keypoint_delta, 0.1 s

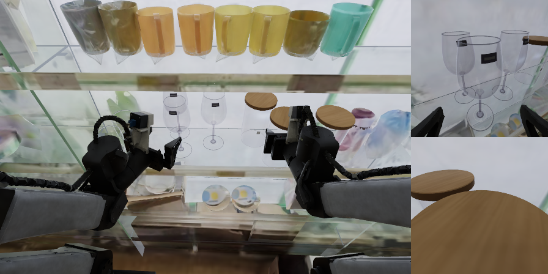R 215 410 441, 2 22 98, 100 0 -2, 87. L -120 394 415, 44 9 89, 89 0 -45, 93. Camera 513, -1 69 72, 100 1 0

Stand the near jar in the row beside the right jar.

R502489506535486511512488492 L500500500
